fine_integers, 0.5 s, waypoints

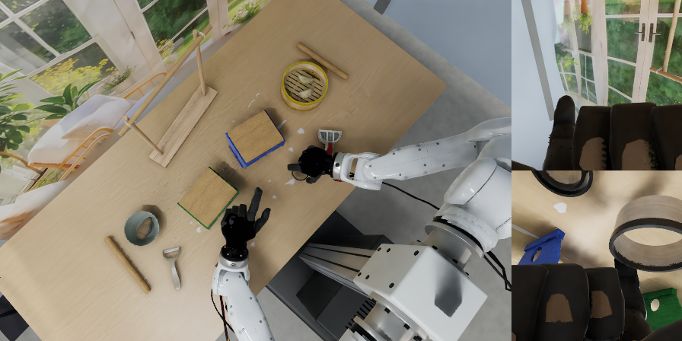R 305 -144 54, -6 38 -92, -100 -8 3, 52, tips -19 -122 181, -11 -196 186, 3 -140 115, 13 -136 104, 23 -130 90. L 341 43 212, -1 -93 -38, 71 -27 65, 54, tips -42 120 185, -40 195 187, -9 137 114, 2 136 103, 13 133 91. Camera 287 129 1130, 12 -16 -98, -75 -66 1
30506,-14447,5371,-21025,19440,4456,5178,-1867,-12231,18079,-1110,-19644,18627,342,-13954,11454,1273,-13630,10371,2265,-13023,9045,34055,4338,21200,18415,7668,-5271,5430,-4196,12009,18478,-4009,19531,18684,-866,13682,11375,198,13570,10312,1286,13263,9061

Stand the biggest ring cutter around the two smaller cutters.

31628,-19655,6312,-21422,19104,4469,3192,-1868,-12231,18079,-1111,-19648,18628,342,-13954,11453,1276,-13630,10375,2262,-13023,9041,34058,4342,21197,18409,7654,-5277,5651,-4167,12019,18476,-3996,19520,18684,-865,13682,11377,198,13570,10312,1286,13263,9061
